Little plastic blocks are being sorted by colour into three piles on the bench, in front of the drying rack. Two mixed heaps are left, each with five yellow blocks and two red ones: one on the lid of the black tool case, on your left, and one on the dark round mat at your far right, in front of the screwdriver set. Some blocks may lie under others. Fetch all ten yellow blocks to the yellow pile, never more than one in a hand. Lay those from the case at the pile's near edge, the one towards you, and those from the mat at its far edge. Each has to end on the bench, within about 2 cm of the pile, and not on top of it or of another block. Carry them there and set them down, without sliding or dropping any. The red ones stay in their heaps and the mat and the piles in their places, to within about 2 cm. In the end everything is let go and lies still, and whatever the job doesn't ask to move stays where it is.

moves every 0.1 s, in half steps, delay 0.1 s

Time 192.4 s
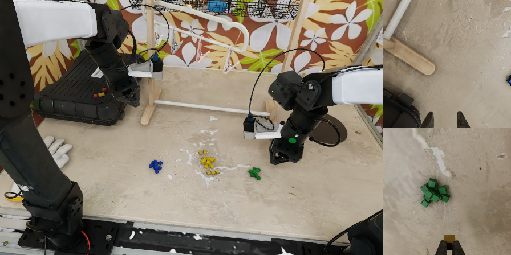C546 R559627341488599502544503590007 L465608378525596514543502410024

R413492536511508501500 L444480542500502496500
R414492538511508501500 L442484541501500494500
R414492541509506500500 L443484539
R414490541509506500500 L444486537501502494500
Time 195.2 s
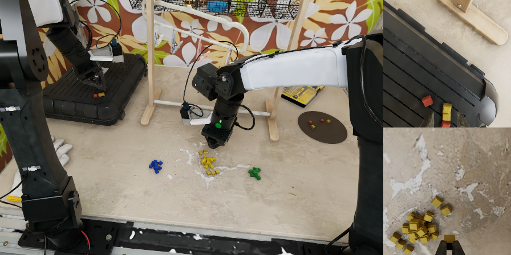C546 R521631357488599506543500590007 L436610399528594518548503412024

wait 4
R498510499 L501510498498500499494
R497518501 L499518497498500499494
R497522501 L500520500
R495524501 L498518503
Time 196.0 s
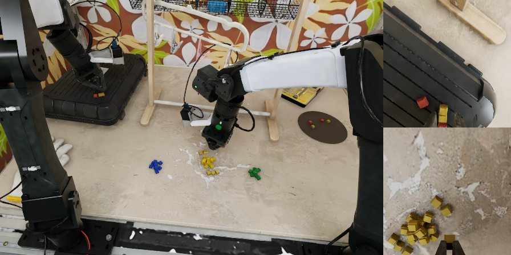C546 R522632356488599506543500590007 L437612398529594516548500412018

R494522503 L500514509
R494516503 L499508511
R494512503 L499504511
R495508501 L499502511506500501500
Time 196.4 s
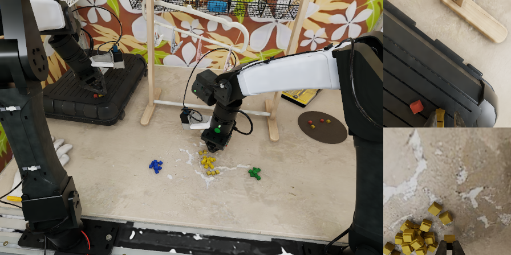C546 R521635357488599506543500590007 L436614397529595515548499412018

R496506500 L498502508
R496506500 L498500508
R498504499 L498496508
L500494509
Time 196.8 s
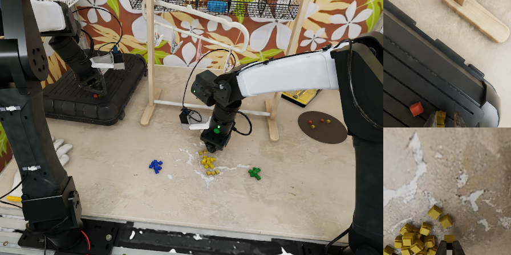C546 R521636357488599506543500590007 L436615398529594516548500412018

R500504500 L498498508
R500506500 L499500506
R500510500 L500504504
R500510500 L501506503
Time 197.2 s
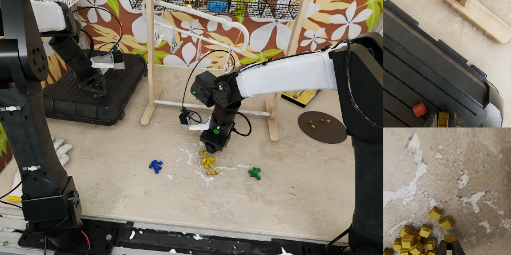C546 R521636357488599506543500590007 L436616398529594517548501412018

R499508502 L500504504
R499506502 L500502504
L500500504
hold
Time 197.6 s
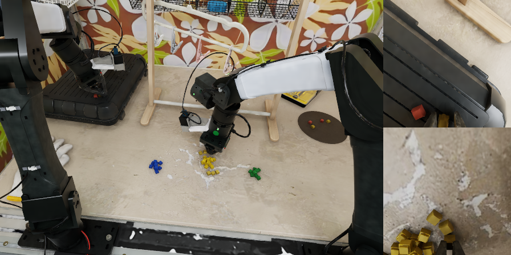C546 R521638357488599506543500590007 L436616398528594517548501412018

hold
hold
R500500500500498500507 L500498500500500500488
R500500500500498500507 L500498500500500500488
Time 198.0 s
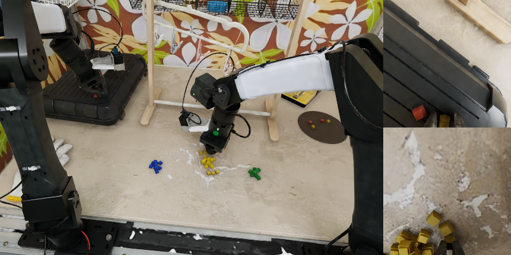C546 R520638357488599506543500590007 L436616399528594517548502412014

R500492500500498500505 L501490503500500500495
R499484502 L500482504
R495468504 L502468508
R492452509 L503452511
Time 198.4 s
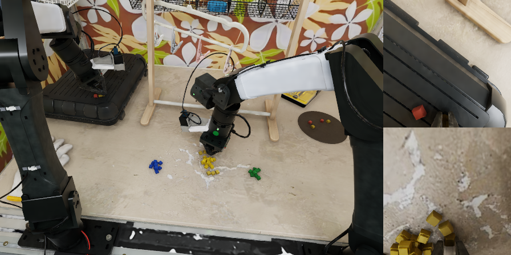C546 R520638357488599506543500590013 L436616399528594517548502412007

R492434509 L505440507
R498426503 L507436499
R517420491498506499500 L523440481496496500500
R532410484498512499500 L537444463494490499500
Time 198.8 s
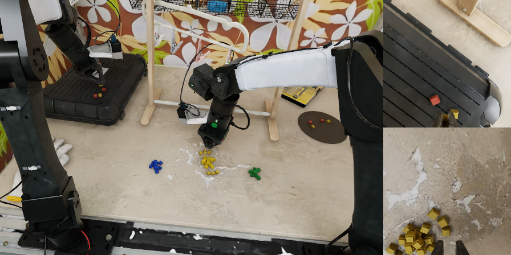C546 R519632358488599506543500590013 L436607401528594520548504412007

R552414474502518501511 L553460447494474499500
R563420469504522505510 L567460439498460499500
R581442463502520504505 L568466442502454501500
R591466465502520501500 L560472458505452503500
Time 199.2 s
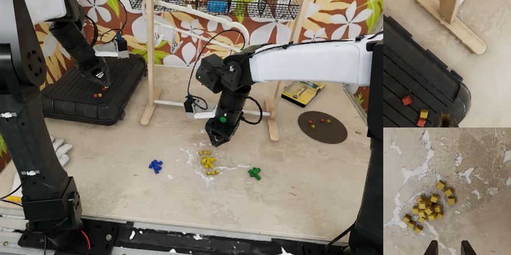C546 R523624354488599506547500588023 L443605394529594517554498416007

R590478468502520501500 L551480471507452504500
R587480473503518502500 L547490474507452504500
R583476480507516504500 L547494474507452504500
R581476487507516504500 L546492476509452505500
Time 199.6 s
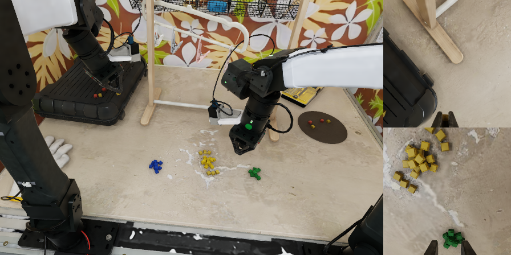C546 R538622347491600504555502583023 L454604385526595520569496428007

R583478492509514505500 L547496478510450503500
R585480496507514504500 L545498477511450504500
R585484496507510504500 L542502478510450503500
R584486502507510504500 L543504481512450502500
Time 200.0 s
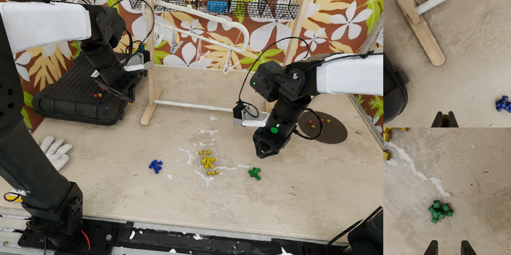C546 R552622344492599505564501577023 L463606377521595523581496441007

R586492507508508502500 L541506484512448502500
R583492513507506504500 L539508483512448502500
R580496520507504504500 L540508486512448502500
R576496527507504504500 L540510486515448502500
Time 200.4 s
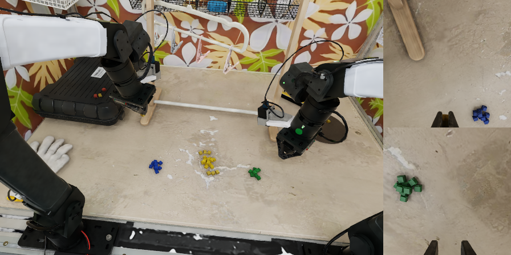C546 R569623344493600507572500569023 L474612370515596524591496459007

R572498532507502504500 L540510486515448502500
R568500539507502504500 L538510485515448502500
R566504547504502505500 L540510486516446500500
R563506552502502504500 L539514488513448501500
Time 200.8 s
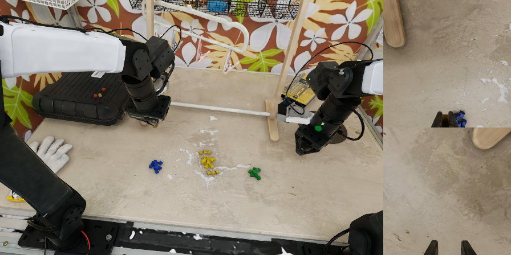C546 R582624349494599508577499564023 L482616364509596527597497476007

R558498568507504504500 L541520484512448502500
R553492576510504503500 L541524484511448501500
R550490577510504503500 L540522482512448502500
R548490581510506503500 L540518482512448502500
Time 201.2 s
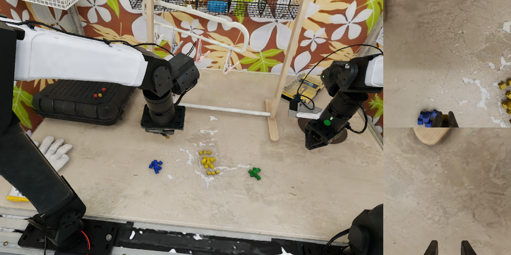C546 R593627358494600508581500559023 L491621358504596528600497495007

R548488581507508504500 L543514481512448502500
R547486582507508504500 L546508485513448501500
R545486583507508504500 L550498485515448502500
R538486575504508505500 L548494484515450502500
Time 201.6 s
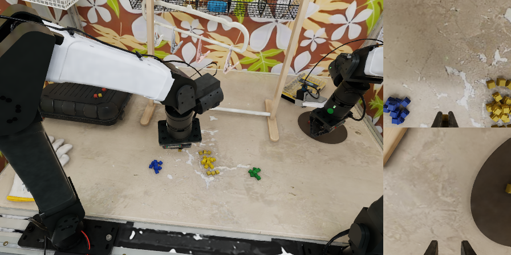C546 R600628369495599510584499554023 L498626352499596527599498512007

R532486564502508504500 L541494484514456503500
R524486546500506504500 L525492489511462504500
R518490533500508504500 L517494491511470504500
R516496525498508503500 L513494494513476505500
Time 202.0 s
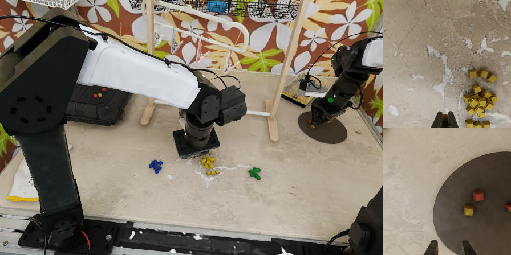C546 R606628382496599513586497551023 L508628347494596526595497532007

R513500521498508503500 L515496495512482507500
R512500519500508504500 L514496496512486507500
R513496517500508504500 L511494501512488507500
R512492516500508504500 L506492501512490507500
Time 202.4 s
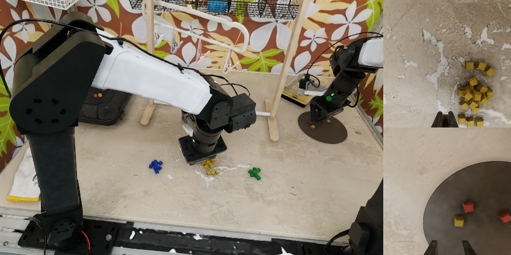C546 R607630386496599512587498549023 L511630344492596525592497539007

R510496515501508503500 L501494505512492507500
R506500506501506503500 L500498509512494507500
R506504501 L497502510512496507500
R506502501 L497500510512498507500
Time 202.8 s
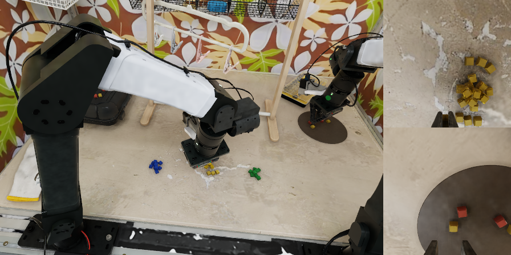C546 R608631387496599511588498547023 L512631343491596525591497541007

R506502501 L499496511513498505500
R505502499 L496494511513498505500
R505500499 L496494511512498507500
R505500499 L494494510512500507500
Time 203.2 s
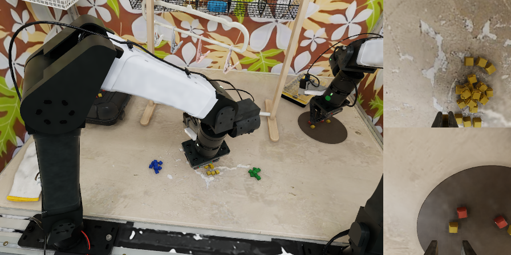C546 R608631387496599512588498547023 L512632343492596525591497542007

R505500499 L494494510512500507500
R504500498 L494494510510500506500
L495494509509500505500
L494496506505498503500
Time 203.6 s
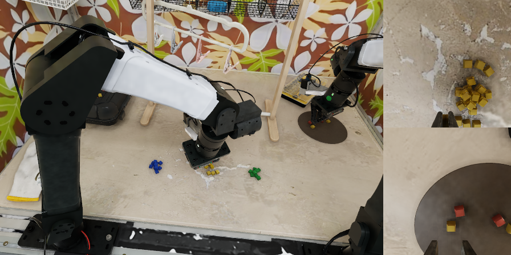C546 R609631387496599512589498545023 L512631344490595529591497542007

L496498502
hold
hold
hold
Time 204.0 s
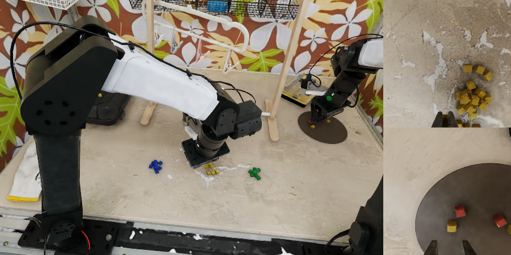C546 R609631387495599512589499545023 L512631345489594531591497542007

hold
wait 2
R502508501 L502510497
R502516501 L502520497
R502518501 L502524497
